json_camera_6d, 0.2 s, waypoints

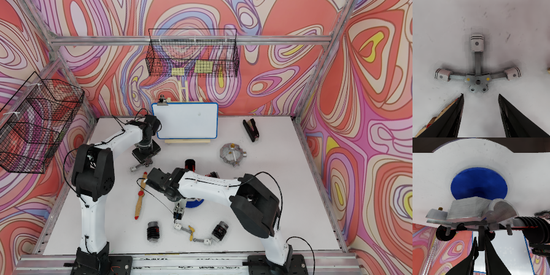R -74 186 854, 14 8 99, -97 -18 15, 10. L -271 95 993, -15 51 85, 69 -56 46, 55. Camera 881, 0 -64 -77
{"right": {"position": [-0.074, 0.186, 0.854], "rotation": [-0.185, 0.981, -0.050, -0.972, -0.176, 0.155], "gripper": 0.010}, "left": {"position": [-0.271, 0.095, 0.993], "rotation": [-0.710, -0.652, 0.267, 0.689, -0.562, 0.458], "gripper": 0.055}}

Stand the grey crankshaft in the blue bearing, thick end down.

{"right": {"position": [-0.074, 0.189, 0.861], "rotation": [-0.182, 0.982, -0.045, -0.972, -0.173, 0.158], "gripper": 0.000}, "left": {"position": [-0.271, 0.095, 0.993], "rotation": [-0.710, -0.651, 0.267, 0.688, -0.564, 0.456], "gripper": 0.054}}
